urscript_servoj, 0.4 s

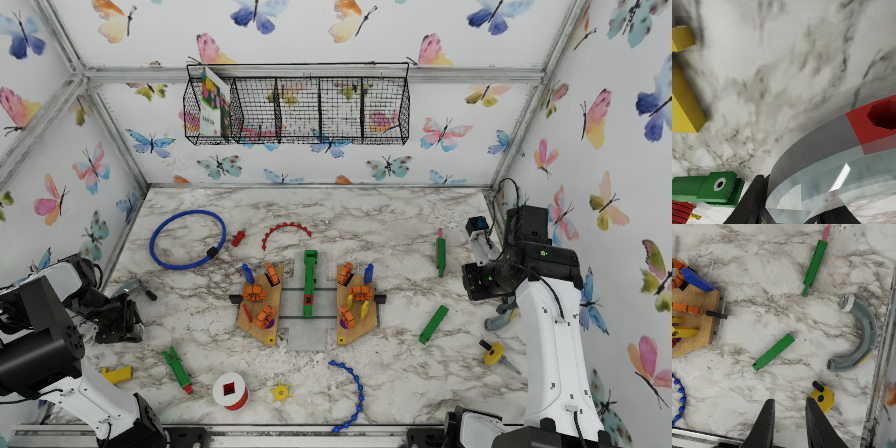R joints -12 69 73 -71 -9 -21, 255 -334 233, 42 8 -90, 18 -98 0, 25. L joints 32 99 58 -56 12 -76, 232 411 41, 0 -24 -97, 95 31 -7, 36. Camera -122 -60 883, 63 0 -78, 0 -100 0
servoj([-0.2163, 1.2023, 1.2661, -1.2325, -0.1514, -0.3702]) # right
rq_move(187) # right
servoj([0.5546, 1.7352, 1.0113, -0.9839, 0.2180, -1.3238]) # left
rq_move(157) # left

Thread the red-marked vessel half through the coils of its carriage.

rq_move(185) # right
servoj([0.4910, 1.7461, 1.0785, -1.0424, 0.1560, -0.9922]) # left
rq_move(255) # left
